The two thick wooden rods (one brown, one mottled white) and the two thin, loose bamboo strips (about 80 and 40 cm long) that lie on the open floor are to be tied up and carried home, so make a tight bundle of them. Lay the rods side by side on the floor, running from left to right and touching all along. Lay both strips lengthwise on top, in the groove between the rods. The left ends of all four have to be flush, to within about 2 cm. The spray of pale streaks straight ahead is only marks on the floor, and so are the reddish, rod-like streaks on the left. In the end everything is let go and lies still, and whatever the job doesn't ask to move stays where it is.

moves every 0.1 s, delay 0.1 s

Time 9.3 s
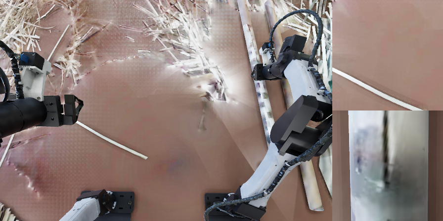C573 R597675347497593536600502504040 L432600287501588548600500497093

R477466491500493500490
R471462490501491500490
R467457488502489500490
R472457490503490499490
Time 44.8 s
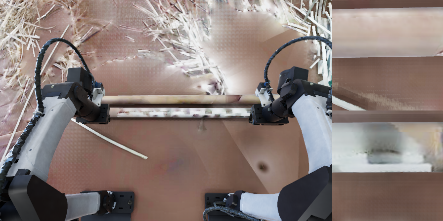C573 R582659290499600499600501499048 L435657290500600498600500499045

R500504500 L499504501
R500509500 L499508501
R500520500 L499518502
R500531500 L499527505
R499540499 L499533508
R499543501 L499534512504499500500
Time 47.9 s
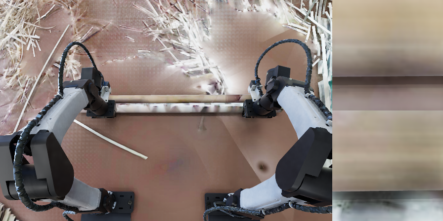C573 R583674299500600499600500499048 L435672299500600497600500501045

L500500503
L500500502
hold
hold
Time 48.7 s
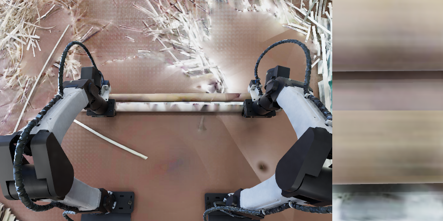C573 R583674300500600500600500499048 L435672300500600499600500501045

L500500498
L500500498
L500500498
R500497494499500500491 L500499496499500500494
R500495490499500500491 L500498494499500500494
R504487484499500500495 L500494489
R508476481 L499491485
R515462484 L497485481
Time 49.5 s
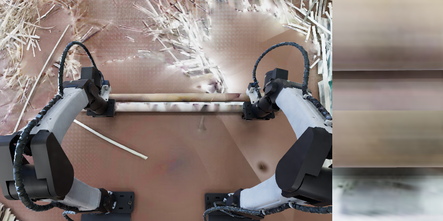C573 R582675297499600496600501500040 L435672300500600499600500501040

R521454488504501499500 L494480477
R515458490504499499500 L491476479
R506462494504497499500 L487475479
R486472495505494499500 L483475482
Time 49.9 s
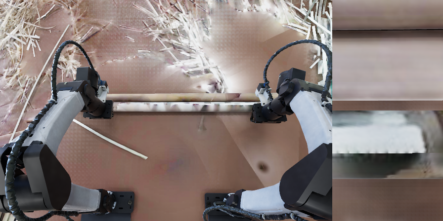C573 R586666292499600497600501500040 L434667297500600500600500501040

R473478496506492500500 L482474485
R462484497508491500500 L480474491501501500500
R457489495507491500500 L479476493502502500500
R458492497508492500500 L476482495503503501500
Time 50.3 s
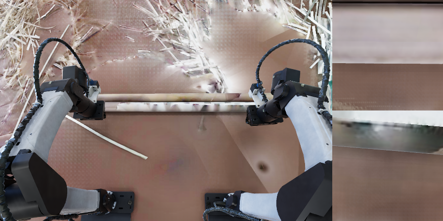C573 R577662290499600499599501510040 L428662295500600499600500502040

R459492500510494500500 L473487498504504501500
R460492502510495501500 L472490500505504502500
R460491503511495501500 L471491503506505502500
R460491504511495502500 L470492506507505503500
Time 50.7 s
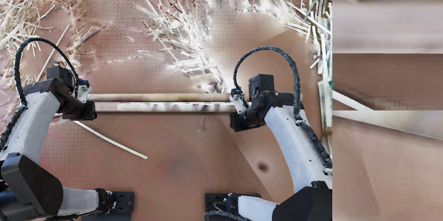C573 R562662287498600502597502523040 L420660294500600501600500501040

R459492502510495502500 L469492509508505503500
R459491502510496502500 L469494510508505503500
R458492503510496502500 L469495510507505503500
R458492503510496503500 L469498510507505502500
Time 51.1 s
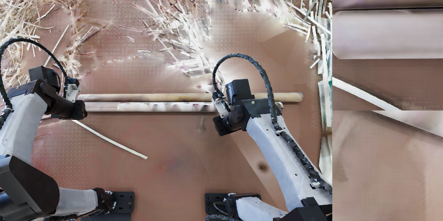C573 R548662285496600507594501534040 L411658296497600507600503499040

R459492503510497503500 L470500510506505501500
R459491503510497504500 L470500510507505501500
R458491504510497504500 L471499510507506501500
R458491504511496504500 L471499510507506501500
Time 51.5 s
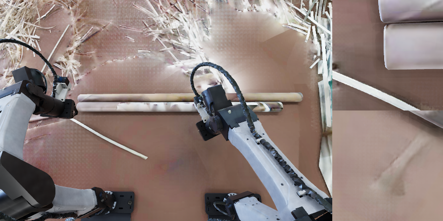C573 R534662283493599510590501544040 L401658298496599512600505497040

R457491504510496504500 L471499511507506501500
R458492505510496505500 L471499511507505501500
R457492506510497505500 L471499511508505501500
R456492507510497505500 L471499511508505501500
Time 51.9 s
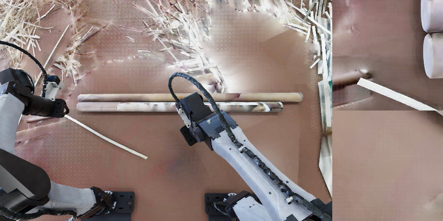C573 R519661281489598514584502554040 L392658300495599516600506494040

R455493508509496505500 L470499511508506501500
R453491510510496505500 L470499511508506501500
R451488513511496506500 L470499511508506501500
R450487513511496507500 L471498511508505501500
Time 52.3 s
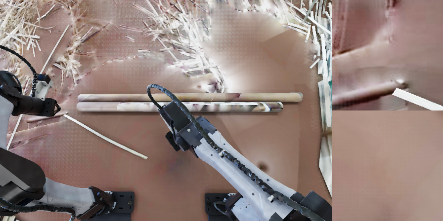C573 R506663278486598515578502562040 L383658302495597522599507492040

R450487512510496508500 L471498511508505501500
R450488511510496508500 L471498511508505501500
R449487511510496508500 L471499511508506501500
R448487511510495508500 L471499511508506501500
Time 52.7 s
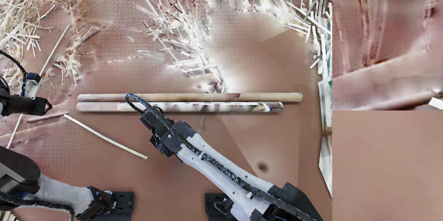C573 R492663277481597517571502570040 L374658304494596527599509490040

R447486511509495508500 L471499511508506501500
R447487510509495509500 L471498510508505501500
R446487509509495509500 L471498510508505501500
R447487508508495509500 L471498510508505501500
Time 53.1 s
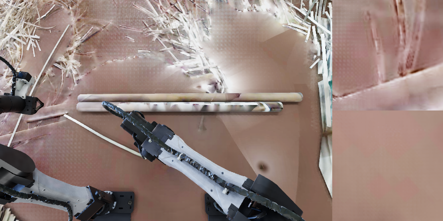C573 R478664275475595518564502577040 L365659307494594533599511487040

R446486509508494509500 L471499510508506501500
R445486509508494510500 L472499509508506501500
R446486507508494510500 L473500508507506500500
R459486508507496508500 L482499506506505499500
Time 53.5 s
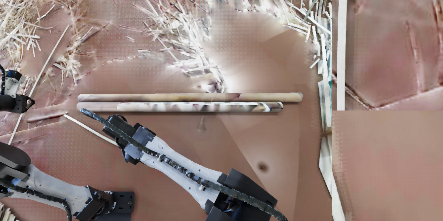C573 R464664274470593519557502582040 L355658310493592539598514485040

R462486507506496508500 L485500505505504499500
R465485509506496508500 L489500503505504498500
R464486508506496508500 L487500504505504499500
R469487507506496507500 L489501502504503499500
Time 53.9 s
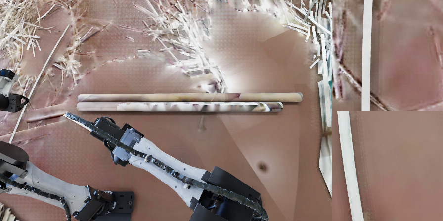C573 R455664274466592519552502585040 L349658312493590542597515483040

R473487507505497507500 L492502501503503498500
R475486508505498507500 L495501501503503498500
R475486508505498507500 L496501502503503498500
R475486507504498507500 L496501500503502498500
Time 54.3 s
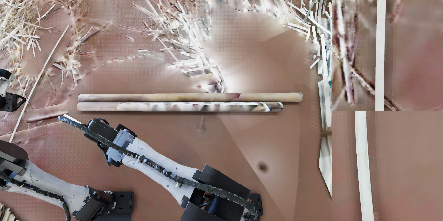C573 R450664274464591519549501587040 L346658312494590544597516482040

R476486506504498507500 L496501500503502498500
R477486507504498507500 L495501500503502499500
R478487506504498507500 L495501500503502499500
R480487506504499507500 L496501500502502499500
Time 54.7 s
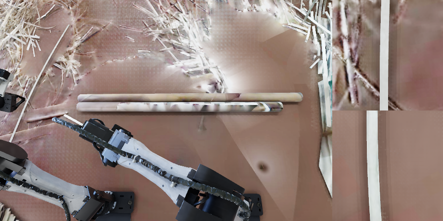C573 R446664273463591519547501588040 L345658312494589545597516481040

R482487507504499507500 L497501500502501499500
R484486507503500507500 L498501500
R485486508503500507500 L499502499
R485486508503500506500 L499502499
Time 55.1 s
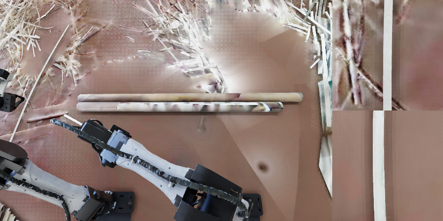C573 R445664273462591518546501589040 L344658313494589545597516481040

R485486509504501506500 L499502499
R488488508503501506500 L499502499
R493492505502501504500 L499502500
R498497503 L500502500
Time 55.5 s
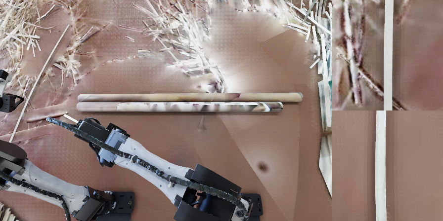C573 R442662274458588520545501589040 L344658312495589546597516481040

R500498502
R501498501
R501499501
hold
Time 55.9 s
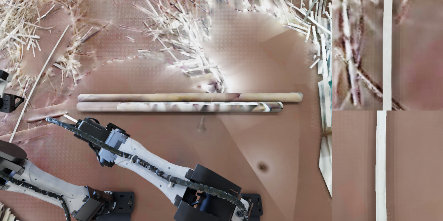C573 R441661275457588521545501589040 L344658312495588547597515481040

R498499500500500500500 L499500501
R495498500501499500500 L498501501500501500500
R492498500501498501500 L497501501
R493500499 L496500501
R496505497 L497497500
R498506497 L499496500
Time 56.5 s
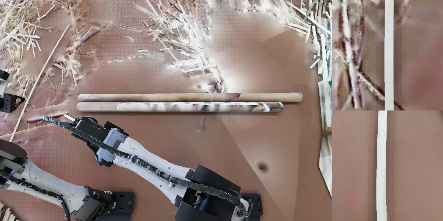C573 R439659276455587522545501589040 L343660313496588547597515480040

R498505497 L500496500
R498504497 L500496500
R498504497 L500496500
R498503498 L500497500
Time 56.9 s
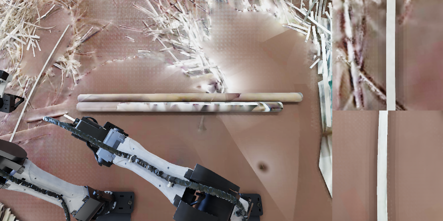C573 R439660275456587521545501589040 L343659313496588547597516480040

R499502499
hold
hold
hold
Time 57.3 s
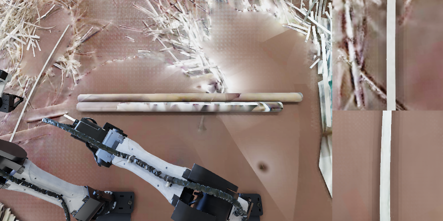C573 R439661275456587521544501590040 L343659313496588547597515480040

hold
R500506499500500500494 L498505501501500500490
R500511499500500500494 L497511501501500500490
R500521498 L495520501501500500494
R501529497 L493526501
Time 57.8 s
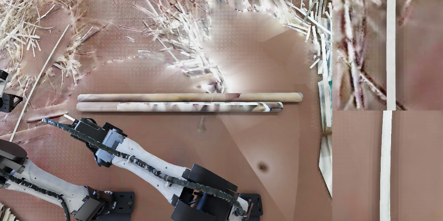C573 R438661275455587521544501590034 L343659313496588547597515480030

R503533495 L495529500
R503530496 L497527500
R502523498 L498522500
R502518499 L498517501
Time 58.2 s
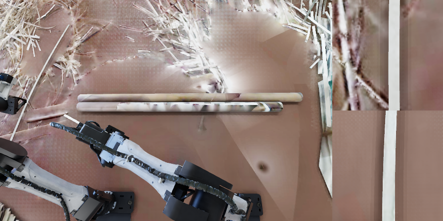C573 R438668274456587521543501590034 L341667313497588547597515480030

R502516499 L499514501
R504517498 L500514500
R504518498 L501515499
R505518497 L501516499
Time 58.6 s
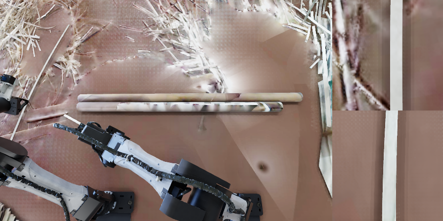C573 R437671275454586521543501590034 L341669314496588548597516480030

R505517497 L501515499
R505514497 L501513498
R505511497 L501509498
R506510497 L502507498
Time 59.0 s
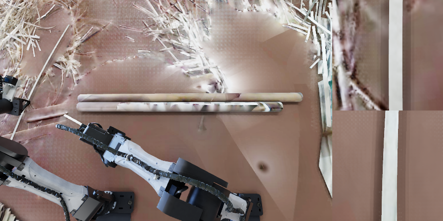C573 R437673275454586521543501590034 L341672314496588548597516480030

R506509497 L502507498
R506510497498501498500 L502507498
R506510497498501498500 L502505498
R506508497
